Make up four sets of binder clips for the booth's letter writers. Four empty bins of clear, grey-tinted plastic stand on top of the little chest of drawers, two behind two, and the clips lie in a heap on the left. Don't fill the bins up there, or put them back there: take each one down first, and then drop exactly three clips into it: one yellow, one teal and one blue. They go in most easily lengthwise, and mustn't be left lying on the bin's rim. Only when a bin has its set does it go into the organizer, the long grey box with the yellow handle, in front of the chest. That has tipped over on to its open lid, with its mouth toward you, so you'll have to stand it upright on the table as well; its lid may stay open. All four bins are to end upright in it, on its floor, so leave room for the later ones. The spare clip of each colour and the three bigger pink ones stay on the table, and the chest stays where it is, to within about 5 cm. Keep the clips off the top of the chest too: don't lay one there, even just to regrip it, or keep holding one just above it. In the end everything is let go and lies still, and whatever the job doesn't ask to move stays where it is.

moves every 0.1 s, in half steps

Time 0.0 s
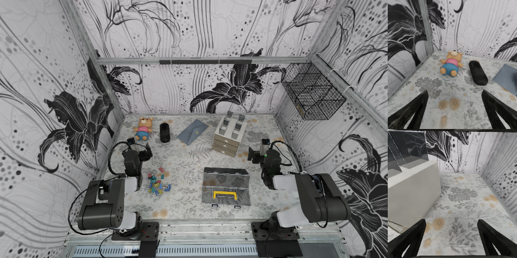C550 R593694381506537593600495496093 L427685379483527595598493519093

R506486464492514493500
R509472430483528489500
R492458386487538482493
R484464361492546477493
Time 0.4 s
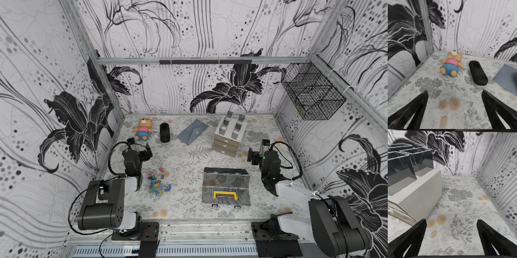C550 R588684372512534593599491490088 L427685379483527595598493519093

R460488359480522445479
R450494372469500412483
R443502388461476380479
R437502403459458363487
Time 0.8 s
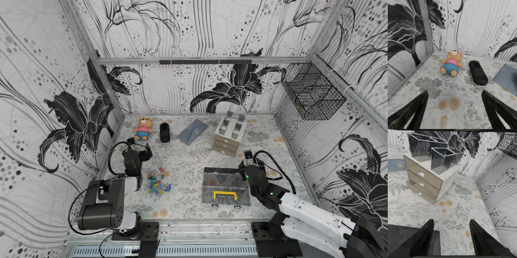C550 R570681353512538592590456506061 L427685379483527595598493519093

R438508410461448357480
R439514411463440353487
R418516409470436369489
R397516409475432388500
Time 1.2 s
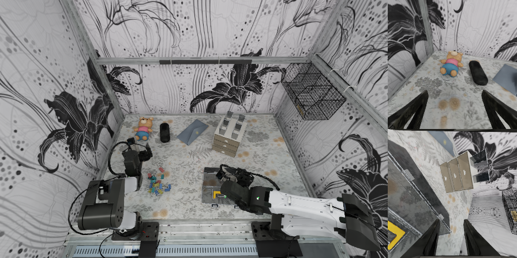C550 R551684338504549587536418544042 L427685379483527595598493519093

R420530446485452423500
R455546486493470455500
R501536507498488471500
R512520507499494481500
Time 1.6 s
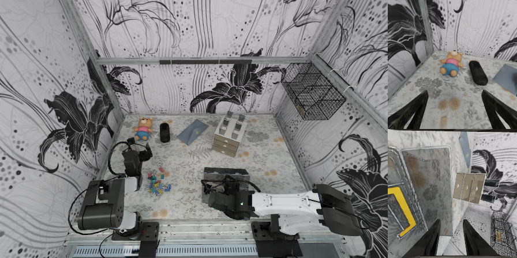C550 R543690333502553585507415553041 L427685379483527595598493519093

R510506503501498487500
R511504501501500489500
R511504501500500491500
R511502501502500492500
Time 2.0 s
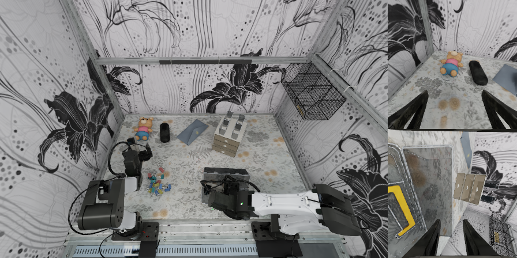C550 R543690333502553585504415553041 L427685379483527595598493519093

R511502501501500494500
R511502501501502494500
R511502501501502494500
R508500502
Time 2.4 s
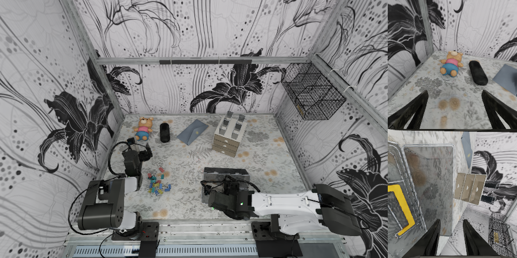C550 R543691333502553585503415553041 L427685379483527595598493519093

R508500502
R506500501
R504498500
R503498502
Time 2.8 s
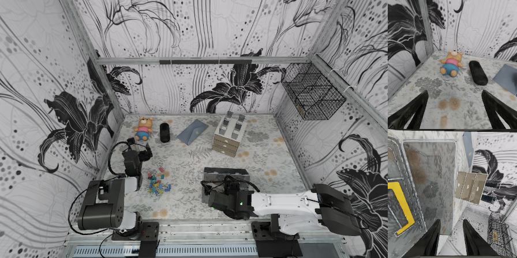C550 R544691333504553584502415553041 L427685379483527595598493519093

hold
hold
hold
hold
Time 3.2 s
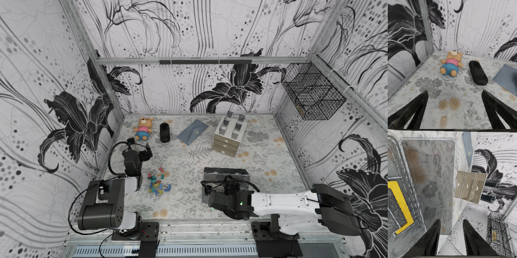C550 R544691333504553585501415553041 L427685379483527595598493519093

hold
R475508532502498517500
R451516564504494534500
R463528575503494524493
R471532569500490512493
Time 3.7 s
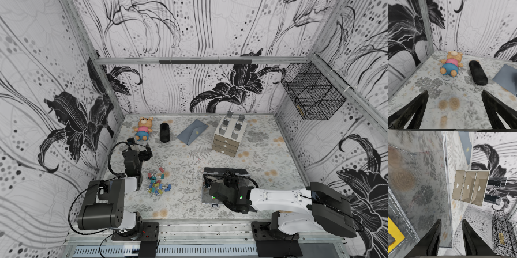C550 R545695343505552585509415551036 L427685379483527595598493519093

R478524547500488500495
R488522534498488495500
R489512517498488495500
R492508507497490496500
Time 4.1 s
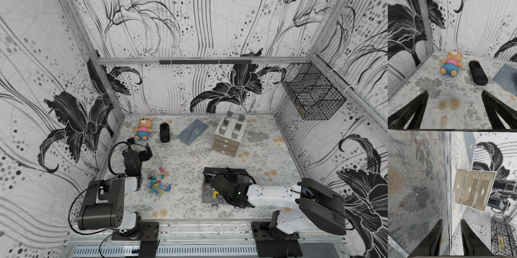C550 R546698348507551586504414551033 L427685379483527595598493519093

R488504500497490501500
R487502499498492503500
R487502499497494505482
R485500498497494505482
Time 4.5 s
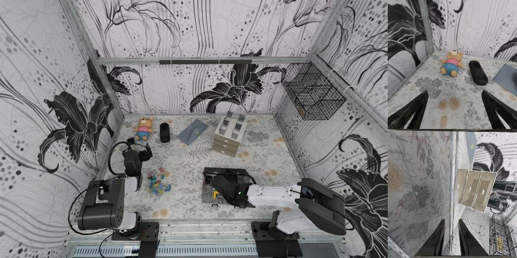C550 R547699348507551586501414551020 L427685379483527595598493519093

R485502498497494505483
R482500499499494506492
R488502498497494505490
R493504496496494503495
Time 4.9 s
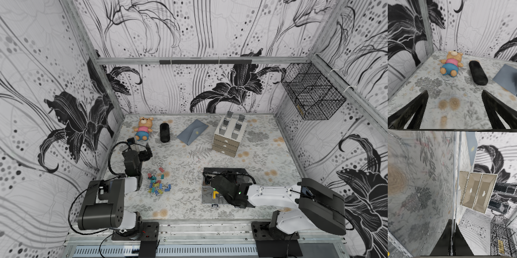C550 R545699348505553585501415553002 L427685379483527595598493519093

R487492490490492506500
R480480487483490509500
R479486479462484511500
R481494476444480515499
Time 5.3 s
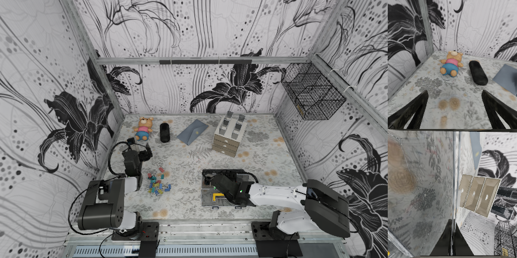C550 R544699346500562579501421562002 L427685379483527595598493519093

R497506477426482514499
R507518474412482510499
R518520476405484507499
R525520475403484506499
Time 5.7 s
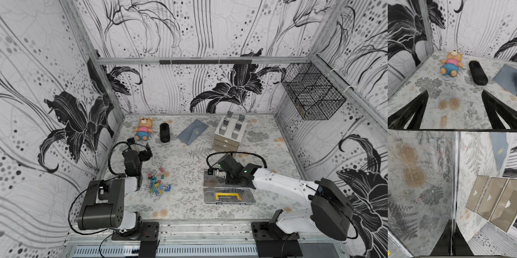C550 R546698348494583555505445583002 L427685379483527595598493519093

R533524477405486502499
R539524478409488500499
R540526481420486496499
R538528485431486496499
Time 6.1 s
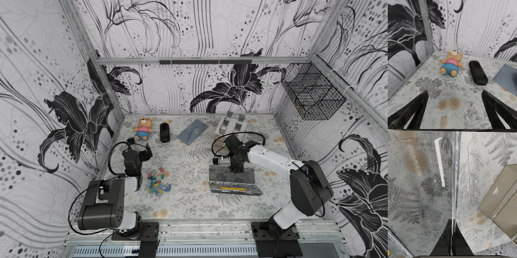C550 R553702354495598519506482598002 L427685379483527595598493519093

R530528487447486496499
R526528490459488496499
R517526482472490496499
R514526476483492497499
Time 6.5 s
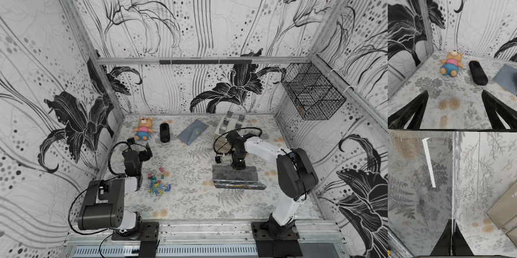C550 R559708357499600500502500600002 L427685379483527595598493519093

R507518472488494498499
R505518471488496498499
R503512474489496499499
R503510474488496500499
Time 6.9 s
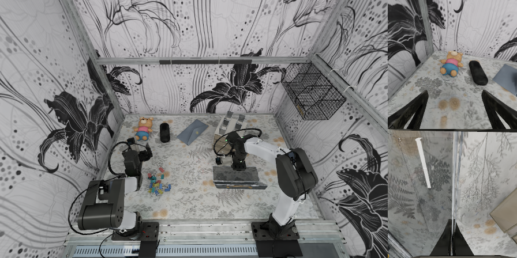C550 R559710356500600499501501600002 L427685379483527595598493519093

R502510476488498500499
R502508476488498500499
R502508476488498500514
R502508476488498500511
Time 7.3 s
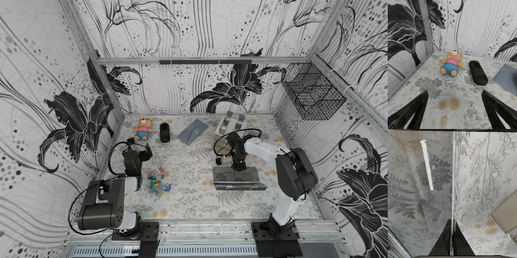C550 R560710355500600498500502600009 L427685379483527595598493519093

R504504472488498498522
R509500471487498495513
R509442491499512493508
R508386514516526493500
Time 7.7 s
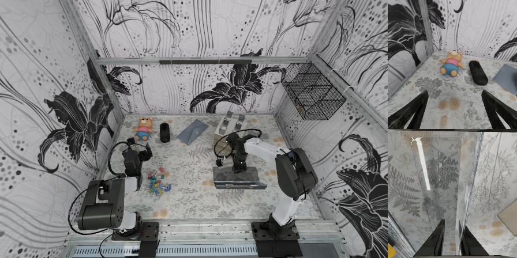C550 R560709353501600495502505600026 L427685379483527595598493519093

R496348557544566495500
R487328589568604497500
R482352591572630501512
R481382588571644508512
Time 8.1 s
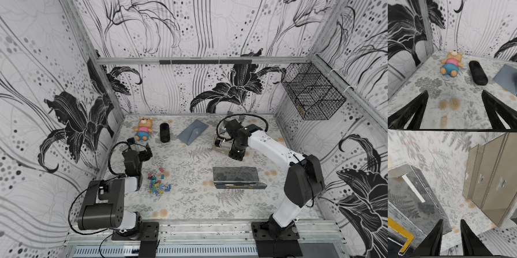C550 R556689364503598520536481591032 L427685379483527595598493519093

R488394583573648517515
R489390585578650525509
R489386585585648531514
R488380583591644534510
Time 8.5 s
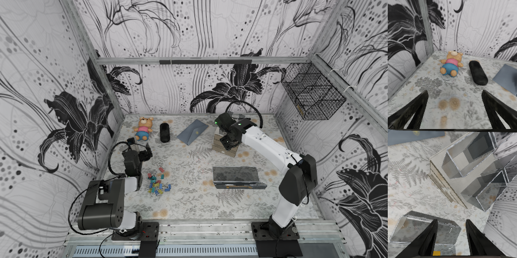C550 R551674376516588544585464540051 L427685379483527595598493519093

R472382587592638549510
R455380597594632561505
R465434588569600557500
R482488574544568548500
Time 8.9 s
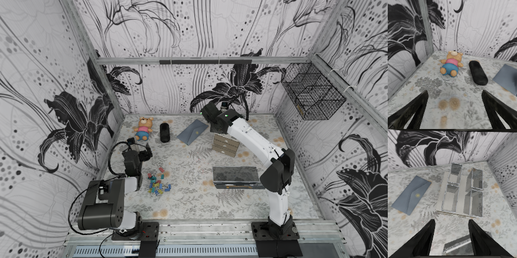C550 R541660391528573563595487473060 L427685379483527595598493519093

R506512535521540528500
R506502522515524515500
R507490513511516509500
R503488511510510506500
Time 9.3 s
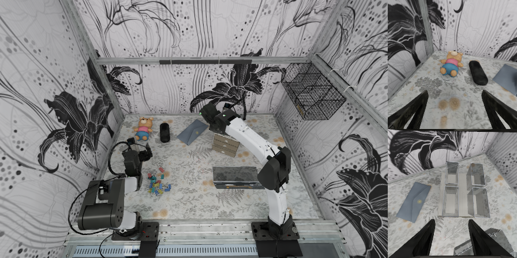C550 R542663394529573562592497460060 L427685379483527595598493519093

R501488510510508503500
R501488510510508503500
R503488511510506503500
R503488511510506503500
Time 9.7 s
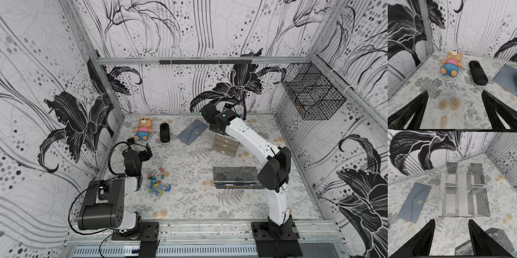C550 R542663394529573562591498459060 L427685379483527595598493519093

R501488510508506502500
R504490509507504499500
R503490506505504498500
R503490506505502498500
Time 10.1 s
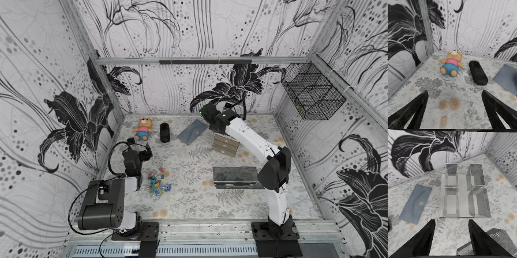C550 R542662395530572563590500457060 L427685379483527595598493519093

R502492505
R503494504
R502496501
hold
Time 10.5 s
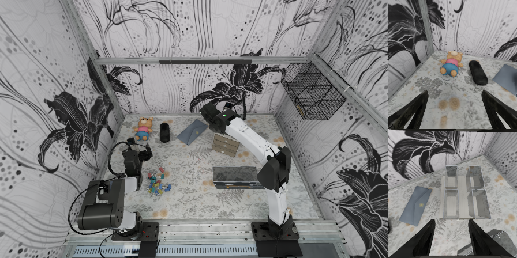C550 R542662395530571564590500457060 L427685379483527595598493519093

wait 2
R501526523503500504500 L551520471479540493500
R502552547504500505500 L600540439456582485500
R510574551 L608538416444600489500
R513584546496498500500 L600540407437604497500
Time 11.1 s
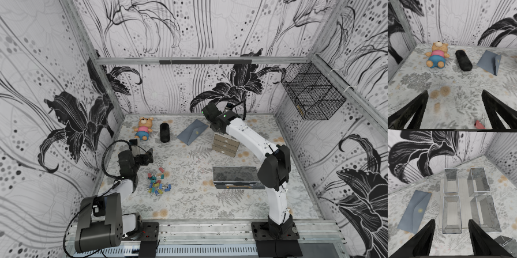C550 R545667401532569565589503454060 L436687373512541590599491491093

R507572529494496499500 L582548410434600511485
R499552518494494499500 L567554409433598522485
R493534505495492502500 L557554406437598538479
R491524500495492502500 L549552404443600549486
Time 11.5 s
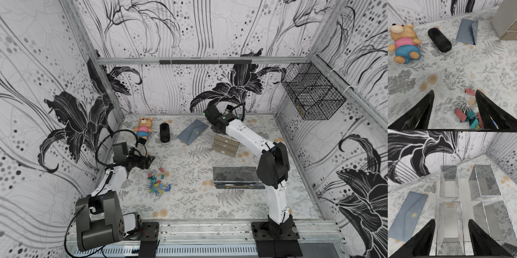C550 R546673404533569564589501454060 L442691366537568563587497452069

R493522496493494501500 L546546404455606557480
R493520496493494501500 L544540408461610563486
R494520494493494501492 L545538415472612567479
R492520493493496501492 L543536423480610569485
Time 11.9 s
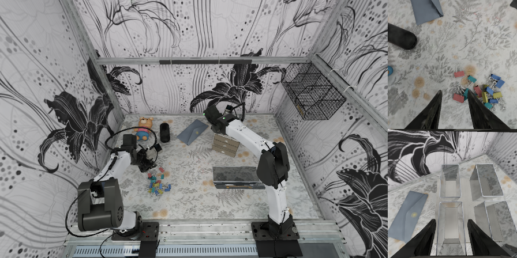C550 R546674404532569565589501455057 L449695358539586534556507417045

R494518494493496501487 L544548433490600559490
R497512496495498502492 L543558444493590549500
R498512495496498500481 L528560463495558529500
R502512492495498497485 L515562476493532512500
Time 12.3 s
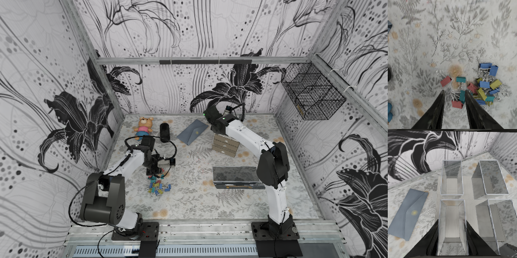C550 R545675404531571564590501456036 L459704351527595515506513401036

R486472488500494504491 L503542483494514503500
R470434483505490512500 L498520487495506502500
R408432447506450517500 L500506488496504500500
R353430414511412522500 L499504486496502500500
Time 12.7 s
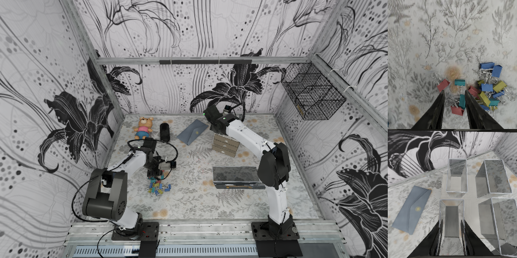C550 R541674401522573565594502465033 L460707351526596513503513401036

R312450377514372519507 L499504486493502501500
R293458374520348522500 L499504486493502501500
R307488386523340520500 L498504483493502501500
R321512394526336519500 L498504483493502501500
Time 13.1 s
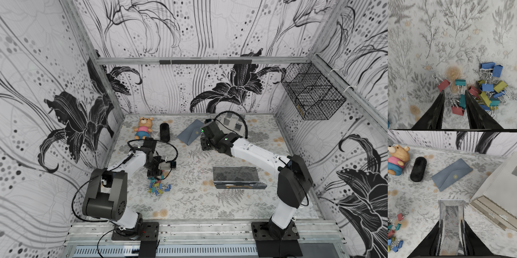C550 R519677381477574563596508525033 L460707351526596514503513401036

R339546399525340516500 L499504486493502501500
R352562400526342515500 L500504488
R365566425529364514500 L499502490
R380582445529382509500 L499502493
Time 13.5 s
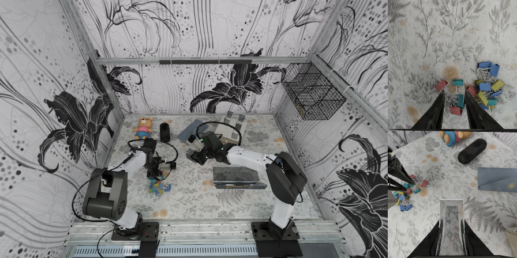C550 R501692368439572533556509583033 L459708350526596511502511401036

R419572469525424505500
R448552487523456504500
R464502498521478507500
R472480501516486509500
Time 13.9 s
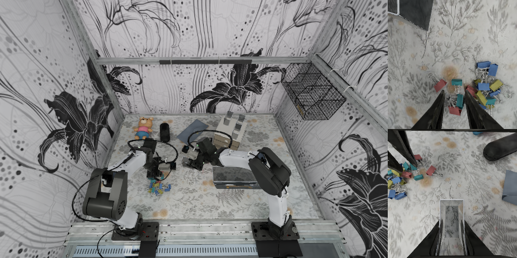C550 R495707365434572520530501595033 L459708349526596511501510401036

R478480495510490508500
R482484492505492507500
R482484492503494506500
R482484492502494505500
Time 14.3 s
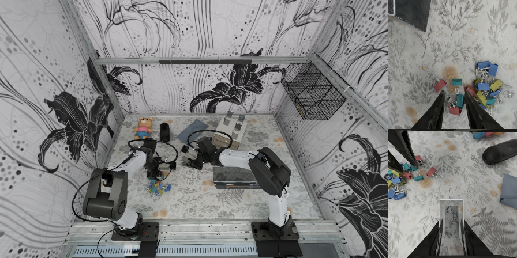C550 R494707365433571521529499596033 L459708349526596511501510401036

R483486490502494505500
R484486491502496505500
R487486495502496505500
R491488500
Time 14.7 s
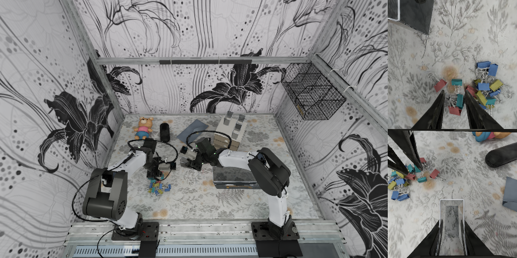C550 R492706364432571520527499596033 L459708349526596511501510401036

R496490503
R498492503
R498492503
R498492503
R498494503
R500494504
R498494503
R498494503
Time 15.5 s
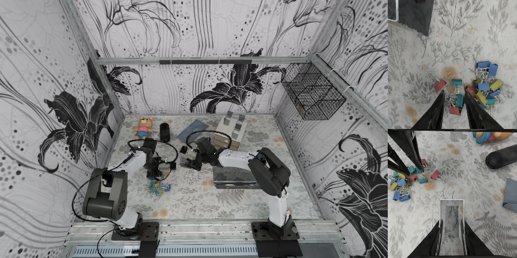C550 R492705364431570519526499597033 L459708349526596511501510401036

R501496503
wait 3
R499510502 L503500499
R498520503 L504500497
R499528502 L503500499
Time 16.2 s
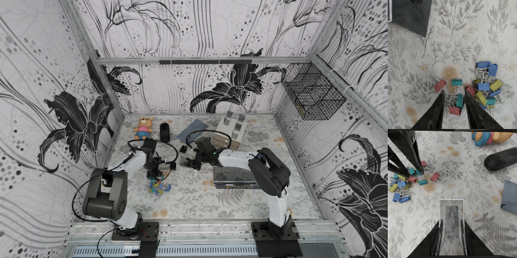C550 R491704364430569520526498596033 L459708349526596510502510401036

R500540500496500495500 L504502500
R504548497494500494500 L501522503496500500500
R506554494490500492500 L497544505490498501500
R505544496494500494500 L498556503486498501500
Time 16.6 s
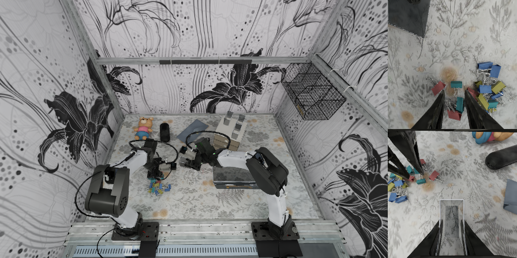C550 R491707365431569520526499597033 L459712349526596507502507400036

R505532496496500495500 L496554503487498502500
R505528496 L496538503493498501500
R505528496496500495500 L497530501493498501500
R505528496496500495500 L498518499
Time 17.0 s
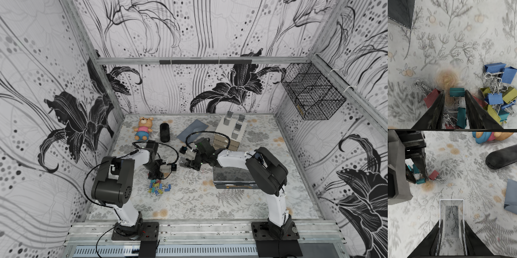C550 R491707365430569520526499597033 L459718350525597503502502400036

R506528494494500494500 L500510496
R505526496496500495514
R505518496495500497514
R507512495496502495519
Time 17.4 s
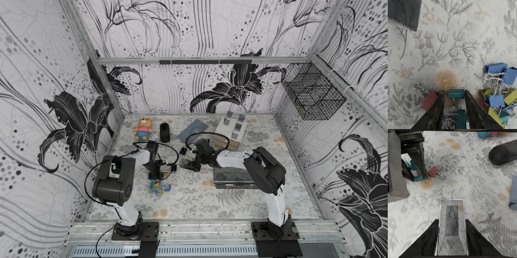C550 R491710364432570519526500597048 L459719349525597501502501400036

R513510493497502494510
R539462504503514490505
R569414516510526485500
R625374535519568483500 L499502490496500500483
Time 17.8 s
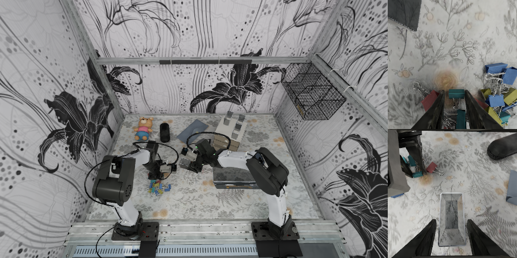C550 R496707364436573523531497595056 L459719349525597501502501400032

R666340560527606485500 L498500483493500501483
R702352560524636486500 L502460485493500501491
R721382554517650486500 L507422488495502502495
R721400534509654489500 L548390508495514502495
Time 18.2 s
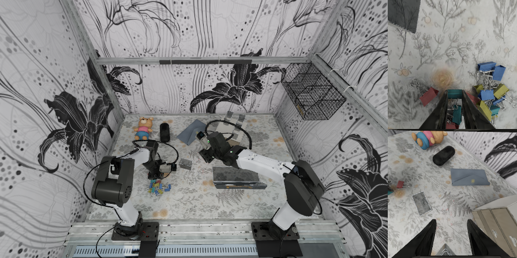C550 R519682372463569562577485562056 L459714349525597499502498400024

R719400521505654491500 L589376529495524502495
R699396517503646495500 L632394543496534503505
R685390513505640498500 L648424543494536503500
R667402524505628512505 L641466542494528503500
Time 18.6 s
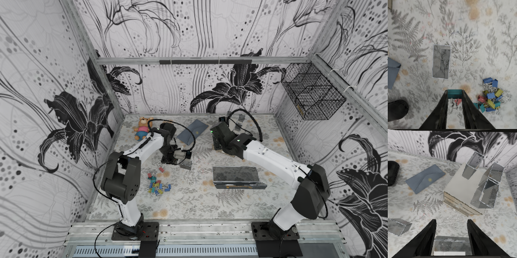C550 R541665379507569572599489501057 L482697360526596499482504402024

R649424532501618519505 L634490547499524502500
R613480540498584520500 L580518524497512501500
R578520541499554518500 L535538503496504503500
R550534514499530506500 L499530490494498503500
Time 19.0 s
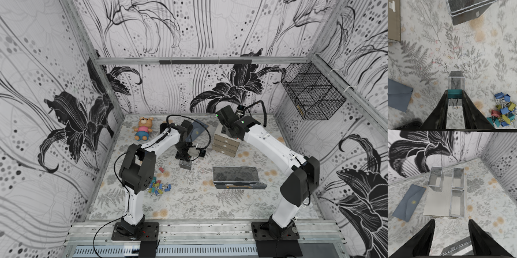C550 R556660388527571565592501461060 L496699364526596495473502404024

R529524498497516501500 L493518492495498504500
R516508493498508499500 L497508496
R513500493501506498500 L498506499
R513498493500506496500 L498506499
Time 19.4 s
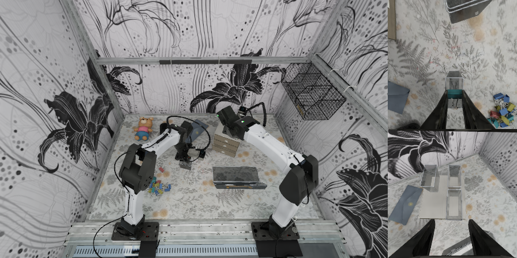C550 R557662388528572564591502458060 L496700363526597494473501404024

R513498493500506496500 L498506499
R515498494500506496500 L498506499
R515498494500506496500 L498506499
R515498494500504496500 L498504499
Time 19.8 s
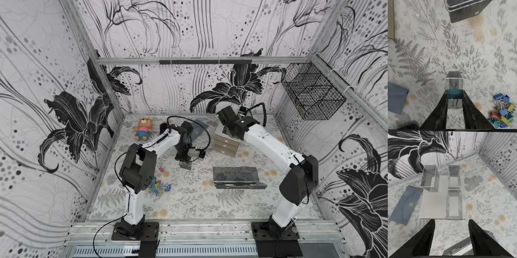C550 R557662388528572564590502458060 L496701363525597494474501403024

R513498493500504496500
R512498495500504496500
R510498494
R506498497
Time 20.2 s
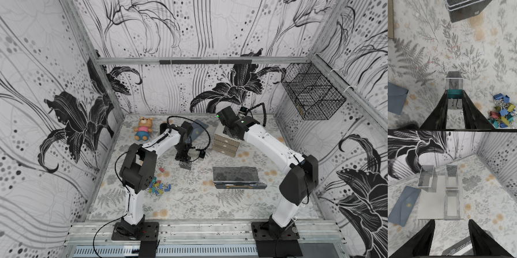C550 R558662388530572563590501456060 L495701363525597494474501403024

R504498497
R503496499
hold
hold
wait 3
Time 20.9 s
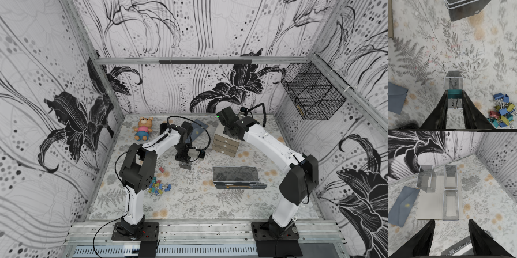C550 R558663388531571563590500456060 L495701363524597494474500403024

R497520526506498506500 L503498499501500498514
R493540553510496510500 L504498500501500498513
R503558561510496508500 L491472491507480495508
R507562561506496506500 L479446484514458492500
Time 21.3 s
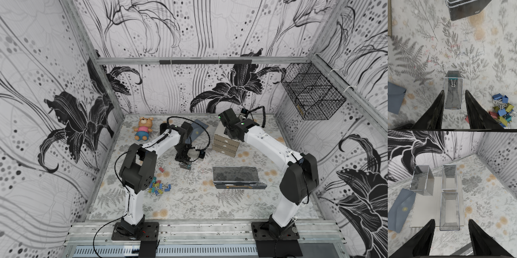C550 R561668392531570564589502454060 L494701362524597494478499402036

R504558546501496503500 L456448464516420488500
R499554534496494500500 L446452461520390484500
R493536521496494500500 L433476456514366483500
R491524516497494501500 L428494460509352484500
